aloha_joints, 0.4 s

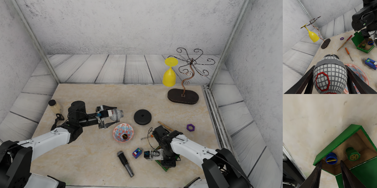R joints 33 79 39 -51 0 -55, 161 -200 34, -1 -1 -100, 100 -4 -1, 46. L joints -19 83 41 24 46 42, 328 62 212, 38 -90 -22, -85 -24 -47, 64. Camera -131 -80 895, 66 2 -75, 2 -100 -1
[-0.335, 1.457, 0.713, 0.418, 0.805, 0.729, 0.67, 0.578, 1.385, 0.688, -0.898, 0.007, -0.960, 0.48]

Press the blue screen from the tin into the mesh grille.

[-0.335, 1.457, 0.713, 0.418, 0.805, 0.729, 0.56, 0.577, 1.400, 0.653, -0.838, 0.011, -0.939, 0.47]
